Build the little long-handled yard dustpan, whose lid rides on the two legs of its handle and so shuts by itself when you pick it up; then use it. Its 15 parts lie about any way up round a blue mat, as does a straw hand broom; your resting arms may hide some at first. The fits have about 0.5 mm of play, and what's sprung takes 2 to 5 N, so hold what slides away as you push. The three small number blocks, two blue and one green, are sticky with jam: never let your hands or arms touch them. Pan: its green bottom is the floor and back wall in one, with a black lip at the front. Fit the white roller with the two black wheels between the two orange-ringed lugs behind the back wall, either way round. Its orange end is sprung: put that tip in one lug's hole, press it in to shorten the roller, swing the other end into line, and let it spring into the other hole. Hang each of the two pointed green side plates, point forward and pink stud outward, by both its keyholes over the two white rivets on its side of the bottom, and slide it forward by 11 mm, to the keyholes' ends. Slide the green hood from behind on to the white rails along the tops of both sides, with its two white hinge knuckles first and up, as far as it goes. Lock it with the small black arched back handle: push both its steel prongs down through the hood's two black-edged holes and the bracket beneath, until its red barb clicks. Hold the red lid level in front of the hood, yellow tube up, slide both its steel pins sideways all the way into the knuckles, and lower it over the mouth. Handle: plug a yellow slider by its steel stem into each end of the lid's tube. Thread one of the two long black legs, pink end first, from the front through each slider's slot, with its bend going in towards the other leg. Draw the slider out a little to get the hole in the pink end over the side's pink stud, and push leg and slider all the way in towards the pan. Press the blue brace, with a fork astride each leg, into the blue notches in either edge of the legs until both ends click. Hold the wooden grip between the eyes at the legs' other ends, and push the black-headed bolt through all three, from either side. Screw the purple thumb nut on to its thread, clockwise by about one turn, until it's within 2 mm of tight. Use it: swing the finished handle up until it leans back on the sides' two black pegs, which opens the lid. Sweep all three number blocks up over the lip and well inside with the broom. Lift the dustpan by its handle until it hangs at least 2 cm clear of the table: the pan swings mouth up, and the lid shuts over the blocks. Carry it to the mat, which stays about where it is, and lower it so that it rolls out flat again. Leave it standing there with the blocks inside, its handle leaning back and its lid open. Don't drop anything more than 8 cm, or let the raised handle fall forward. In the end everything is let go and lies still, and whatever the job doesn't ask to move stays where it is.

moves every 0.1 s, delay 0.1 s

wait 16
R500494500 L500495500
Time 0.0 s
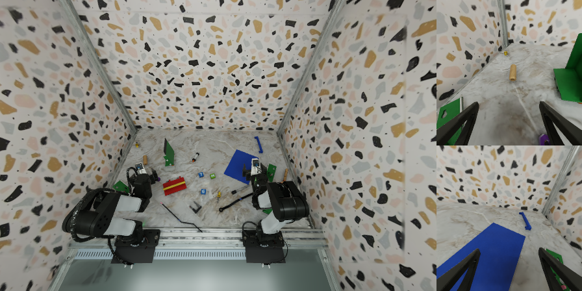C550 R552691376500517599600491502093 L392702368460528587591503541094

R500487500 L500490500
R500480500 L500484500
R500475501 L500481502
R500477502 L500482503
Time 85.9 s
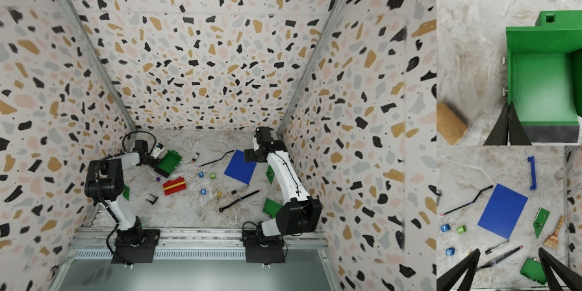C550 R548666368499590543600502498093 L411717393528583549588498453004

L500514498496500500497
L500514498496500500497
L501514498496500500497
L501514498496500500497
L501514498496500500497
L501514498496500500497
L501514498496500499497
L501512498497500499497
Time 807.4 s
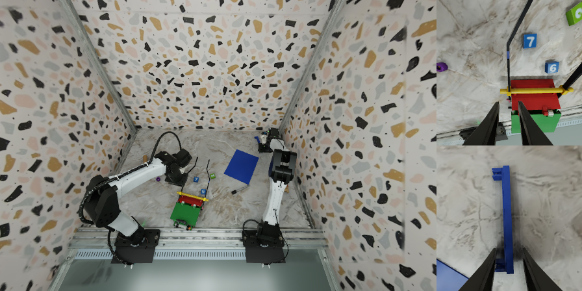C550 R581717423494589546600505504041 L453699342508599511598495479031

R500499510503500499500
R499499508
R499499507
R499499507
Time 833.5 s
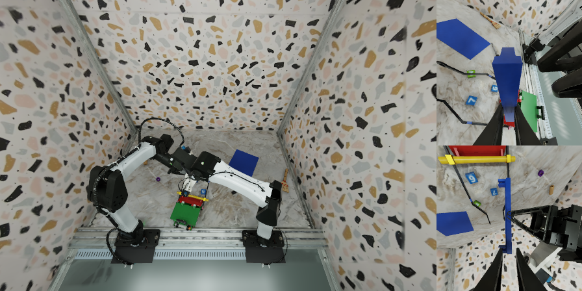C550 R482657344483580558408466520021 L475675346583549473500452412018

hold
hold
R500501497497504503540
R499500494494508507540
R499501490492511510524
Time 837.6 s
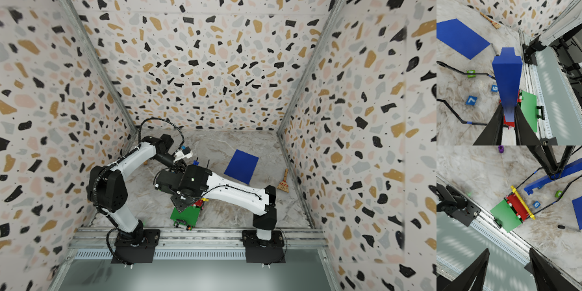C550 R467658303481597514581507559064 L475675346583549473500452412018

R491531491499530493500 L502515497504504515490
R491533493501529493500 L502520497506504521490
R492532494503526494500 L500520501507503522490
R494528496503522494500 L497519505507502520490
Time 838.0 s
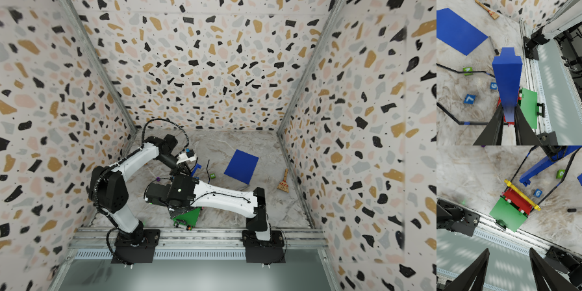C550 R463665300489598518593504536064 L476678343576558471501454411017

R496524498504518495500 L495516507507501517490
R497523500504515495500 L495515508506500515490
R498521500504512495500 L495514507505500513490
R499519500503509495500 L496511508505499511490
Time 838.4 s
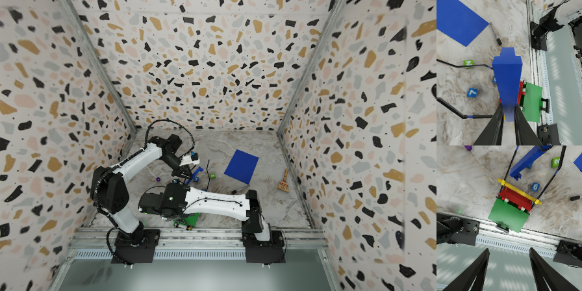C550 R461669300493597522598502520064 L475681343566569472504460409018

R499520500503508494500 L496510508505500510490
R499521500503508494500 L497510508505500510490
R499519500503506494500 L498509508505500508490
R499517501503505495500 L498508508504500507490
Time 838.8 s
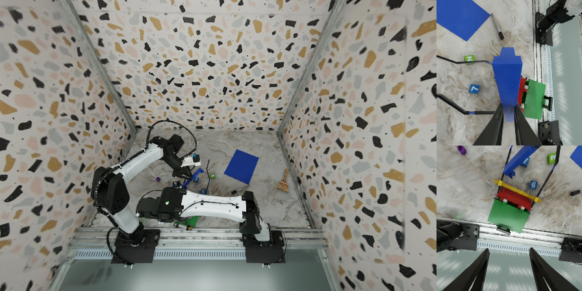C550 R460672299496597525599501512064 L474683343561575474507463407018

R499515501502504495500 L498508508504499507490
R500514502502503496500 L498507509503499506490
R500514502501502495500 L498506508503500505490
R501514502501501495500 L499505509503500503490
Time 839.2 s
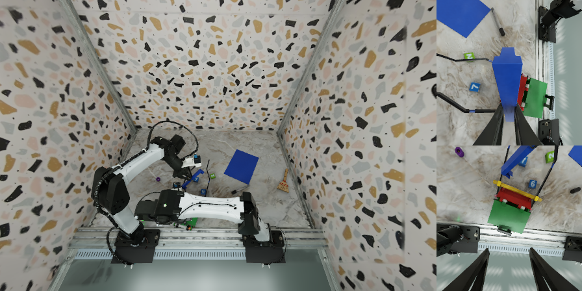C550 R460673299497596527600501509064 L474684343558577475508464407018

R501513501501501495500 L499506508503500503490
R501514501501501495500 L498506508502500503490
R501514501501501495500 L499506507502500503490
R501514502501500495500 L499506507502500503490
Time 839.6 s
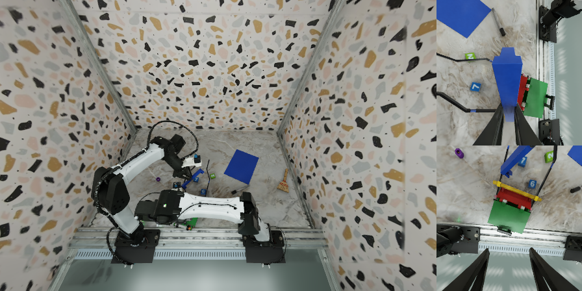C550 R460673299497596527600501508064 L474684344558577475508464407018

R501514502500500495500 L499506507502499503490
R501514501500500495500 L498506508502500503490
R501514501500500494500 L499506508502500503490
R501514501500500494500 L499506507502500503490
R501514502500500495500 L499506507502500503490
R502513502500500495500 L499505507502500503490
R502513501500500495500 L499505508502500503490
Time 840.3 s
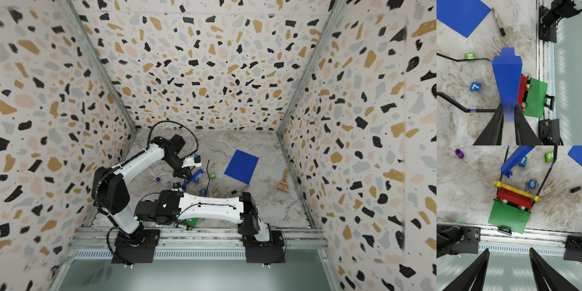C550 R460673299497596527600501508064 L474684344558577475508464407018

R499523498504507494500 L498509509506500510490
R497532494508514494500 L498513510510501517490
R494540490512519494500 L498515512514501522490
R493543489514522496500 L497516516516500524490
R495538493515522498500 L495515520518499524490
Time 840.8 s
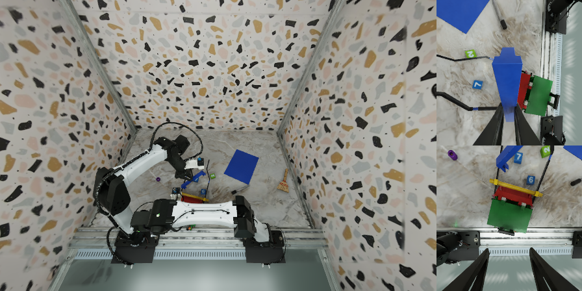C550 R458677297500595532600500499064 L475685343550584478508471405017

R496531496515520500500 L494514524519498524490
R498525500513517501500 L494511526521498524490
R499522501512514501500 L495509527523498523490
R501517503509510499500 L496508528524499523490
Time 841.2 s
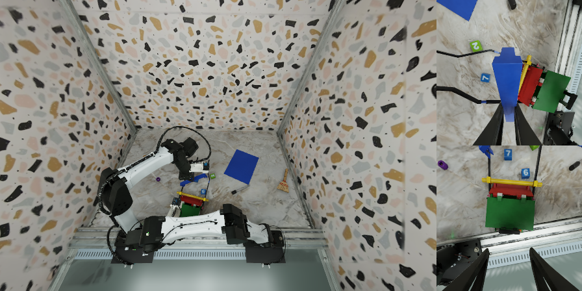C550 R456686294506590543598503480064 L474688346529595492510489401018

R502515504507506497500 L497506529525500522490
R504513505505503495500 L499507529524502522490
R504512505504502495500 L500508528524504522490
R505512505503501494500 L501511525521506520490
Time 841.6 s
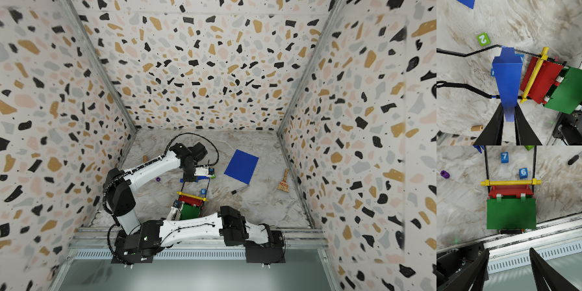C550 R455687294506588546596507474064 L474690349510599509504508400018

R505512504503500494500 L500511523518507518490
R505512504502500494500 L499510521515507515490
R505512504502500494500 L498507520513505512490
R505512504502500494500 L499507517511506511490
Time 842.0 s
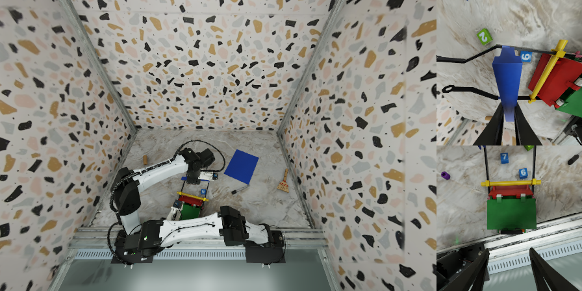C550 R455687294506588547596508473064 L475693352498598519495519402018

R505512504502500494500 L499508515510506511490
R505512504502500494500 L500509514510507512490
R505512504502500494500 L500510513509506511490
R505510503502500494500 L499509512509506511490
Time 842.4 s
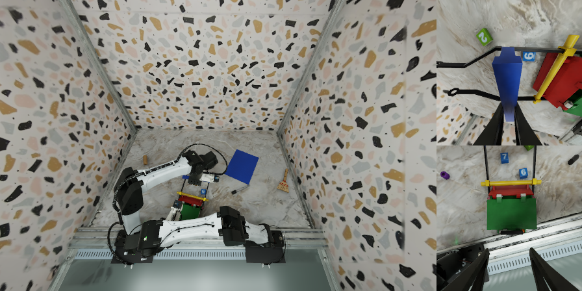C550 R455688294507588547596507473064 L475694353493597524488523404018

R505506503502500496500 L498507512508504509490
R505502502501500497500 L496505512507503508490
R505499502 L495505512507502506490
R505499502 L495504511506501506490
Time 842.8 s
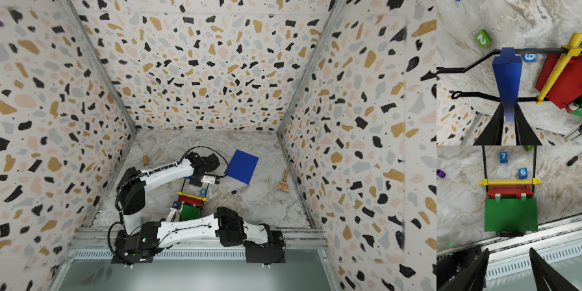C550 R455690295509587548596505474064 L476695354491596527483525405018

R505499502 L495505511506501506490
R505499502 L495504510505500506490
R505499501 L495504510505500506490
R505499501 L495504510505500505490
R504499501 L495504510505500505490
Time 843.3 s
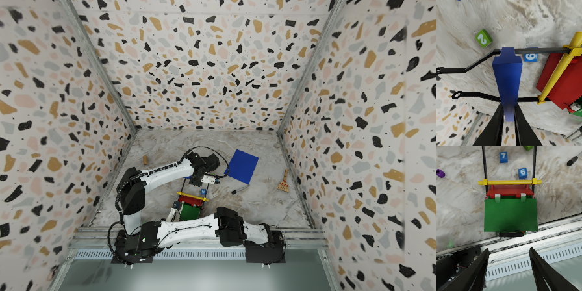C550 R455690295509587548596504474064 L476695354491596527483525405018

R504498501 L495503510505500505490
R504498501 L495504510505500505490
R504498501 L495503510505500505490
R504498501 L495504510505500505490
R504498501 L495503510505500505490
R503498501 L495503510505500505490
R502499501 L495504510505500505490
R501499501 L495504510505500505490
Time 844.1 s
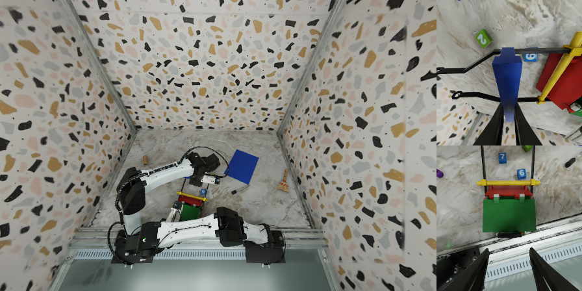C550 R456690295510587548596503474064 L476695354491596527483525405018

L495503510505500505490
L495503510505500505490
L495503510505500505490
L495503510505500505490
L495504510505500505490
L496504509505500505490
L497503507504500504490
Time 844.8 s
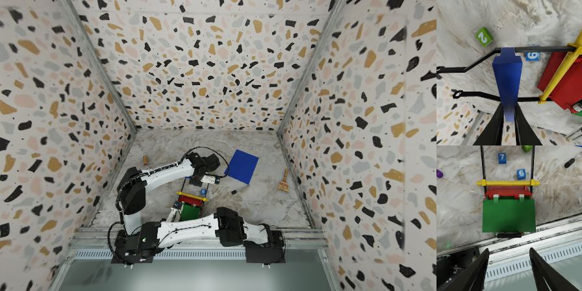C550 R456690295511587548596503474064 L476695355489595529482527405018

L497502505503500503490
L498501504503500503490
L498502504503501502490
L498502504502501502490
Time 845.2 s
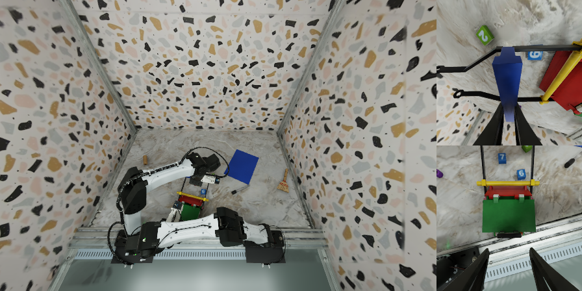C550 R456690295511587548596503474064 L476695356488595530482528406018

L498502504502500502490
L498501503502500502490
L498501503502500502490
L498501503502500502490
L498501503502500502490
L498501503502500502490
L498501503
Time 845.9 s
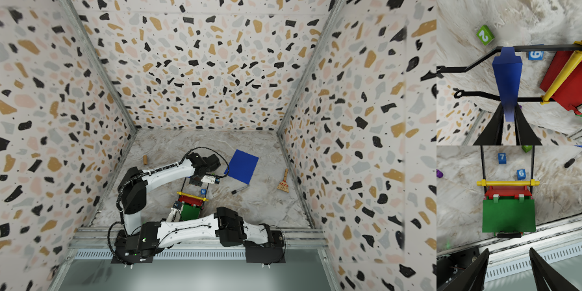C550 R456690295511587548596503474064 L475695356488594531482528406018

L499502502
L499502501
L499502501
hold
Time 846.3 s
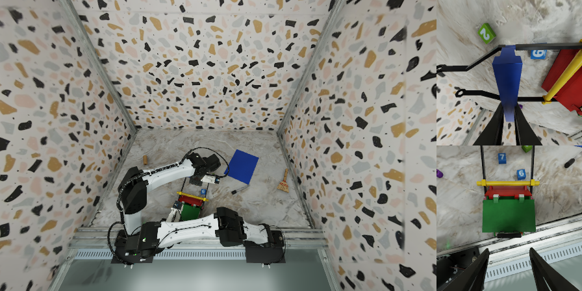C550 R456690295511587548596503474064 L475695357487594532481529406018

hold
hold
hold
hold
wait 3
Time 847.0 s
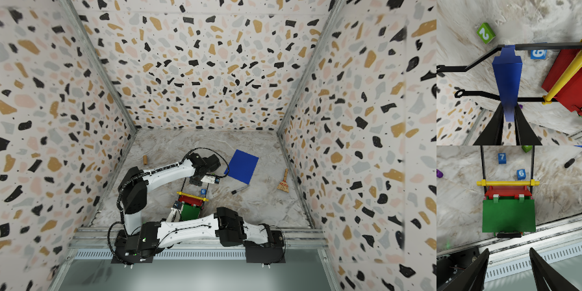C550 R456690295511587548596503474064 L475696357487594532481529406018

hold
R501503503
R502506505
R501508506
R497506508499499504500
R495504508499499506500
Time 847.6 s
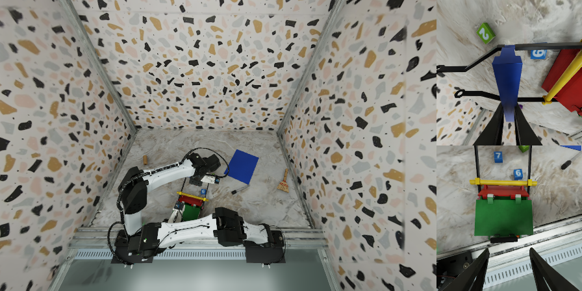C550 R459694296515586549596498474064 L475696357487594532481529406018

R493502507499499506500
R492502505499499506500
R492505505499499505500
R494505506499500504500
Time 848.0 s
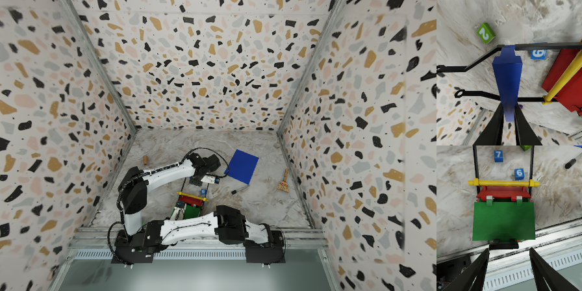C550 R459696298513586549597500474064 L475696357487594532481529406018

R493503505499500505500
R493501504499500505500
R493499503499499505500
R493497501500499505500
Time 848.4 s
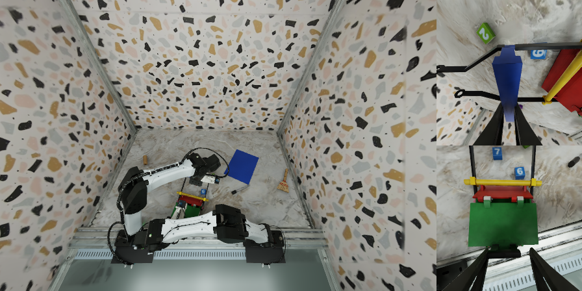C550 R459699299514586548597499474064 L475696357487594532481529406018

R493495501500499505500
R493494501500500504500
R493495501499500504500
R493495501499500504500
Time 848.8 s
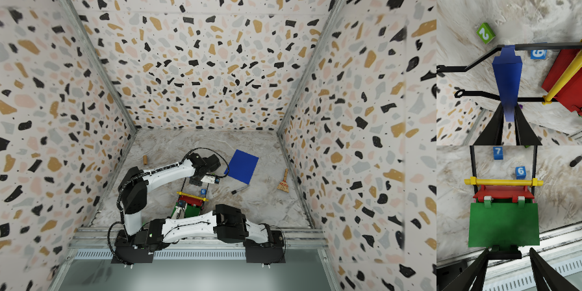C550 R459699299513586549597500474064 L475696357487594532481529406018

R493495500499500504500
R494495500499500504500
R493495500499500504500
R493495500499500504500
R493495500499500504500
R493495500499500504500
R493495500499500504500
R494495500499500504500
R494495500499500504500
R495495500
R496496500
R497497499
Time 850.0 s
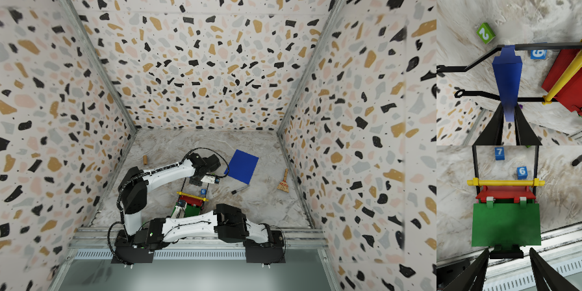C550 R458699300511587548597502474064 L475696357487594532481529406018

R497497499
R497497499
R497497499
R497497499
R497497499
R498498499
R498498499
hold
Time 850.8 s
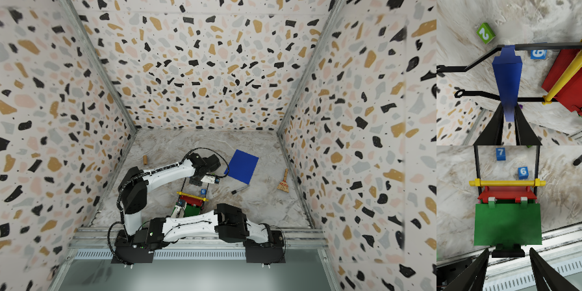C550 R458698300510587548597503474064 L475696357487594532481529406018

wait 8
R501502499
hold
hold
hold
hold
hold
hold
hold
R501501500500500499460
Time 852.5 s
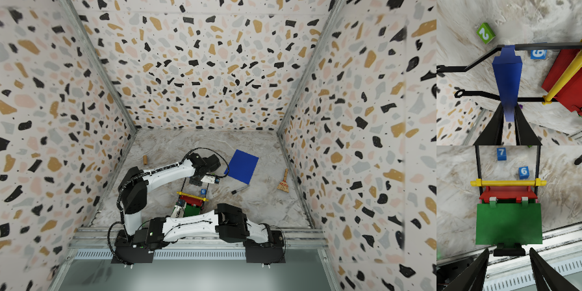C550 R457697299509587548597504474064 L475696357487594532481529406018

R501501500500500499460
R501501500500500499460
R501501500500500499460
R501501500500500499460
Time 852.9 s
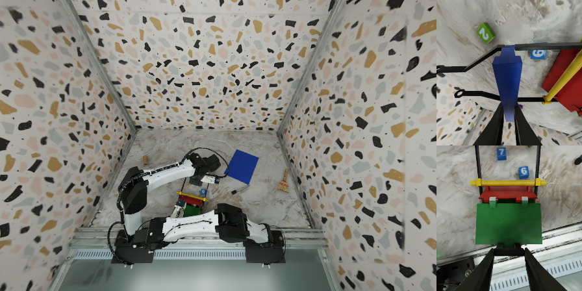C550 R457697299509587548597504474047 L475696357487594532481529406018

hold
R501501501 L501503500
R500501502 L501506501
R500501502500501500490 L501508501
R500501502 L501507501
L502505502
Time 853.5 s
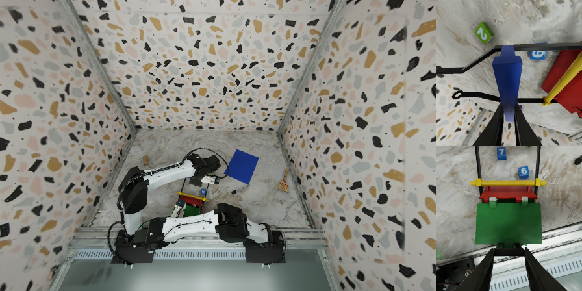C550 R457697299509587548597504474047 L475697357486594532481529406018

L502503502
L502503502
L502503501
L501503501
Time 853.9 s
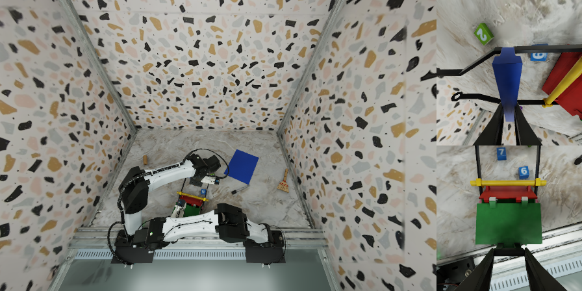C550 R457697299509587548597504474047 L475698357487594532481529406018

L501502501
L501502501
L501502501
L501502501
L501502501
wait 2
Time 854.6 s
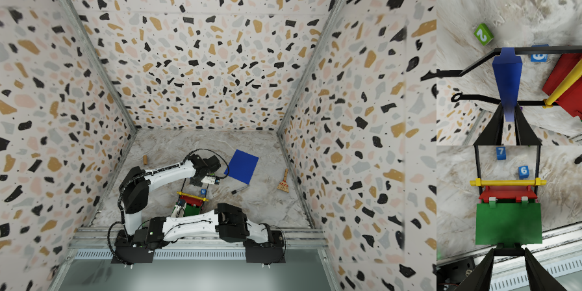C550 R457697300509588547596504474047 L475698357487594532481529406018

hold
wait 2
L500501500
L500503501
L500505501
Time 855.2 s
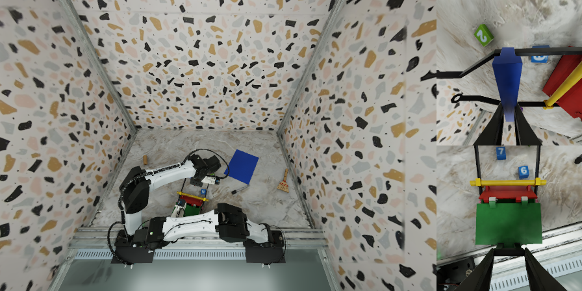C550 R457697300509588547596504474047 L476699357487594532481529406018

L500505502
L500505502
L500504503
L500503502
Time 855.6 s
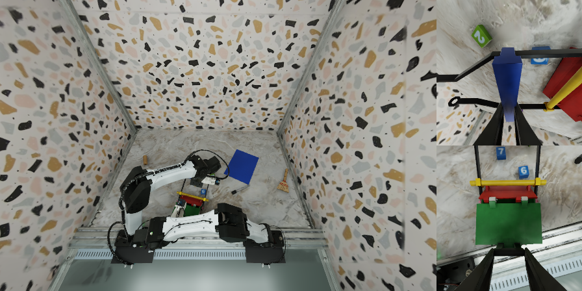C550 R457697300509588547596504474047 L476700357486594532480529406018

L500502502
L500501502
L499500502
L499500502
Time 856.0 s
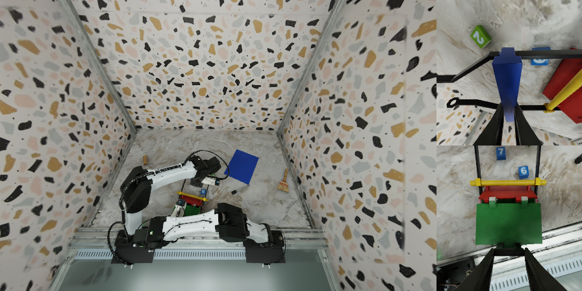C550 R457697300509588547596504473047 L476701357487594532480529406018

L499500502
L499500502
L499499502
hold
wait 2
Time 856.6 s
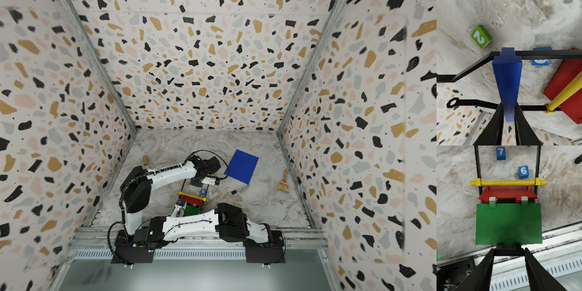C550 R457697300509588547596504473047 L476701358487594532480529406018

hold
L500501501
L501503502
L501504502
L501506503
L502507503500499500490
L502508504
L501507503
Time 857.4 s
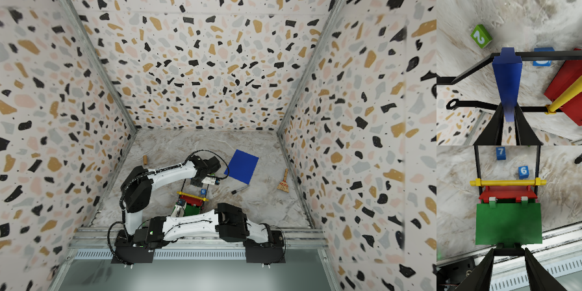C550 R457697300509588547596504473047 L476702358486594532480529406018

L501503502
hold
hold
hold
